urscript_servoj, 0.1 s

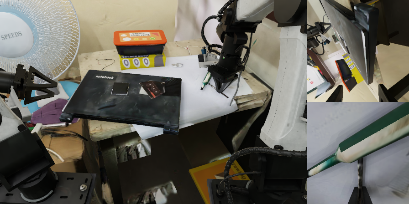R joints 2 114 77 -53 0 -34, 356 -216 13, -1 0 -100, 59 -81 -1, 4. L joints 46 121 68 -80 55 -113, 264 302 58, 31 -85 -42, 17 48 -86, 47. Camera -196 0 439, 74 1 -67, 3 -100 3
servoj([0.0394, 1.9965, 1.3409, -0.9297, 0.0020, -0.5863]) # right
rq_move(243) # right
servoj([0.7946, 2.1103, 1.1882, -1.3943, 0.9638, -1.9676]) # left
rq_move(127) # left

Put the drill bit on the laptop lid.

servoj([0.0274, 1.9567, 1.3330, -0.9683, 0.0036, -0.5992]) # right
rq_move(250) # right
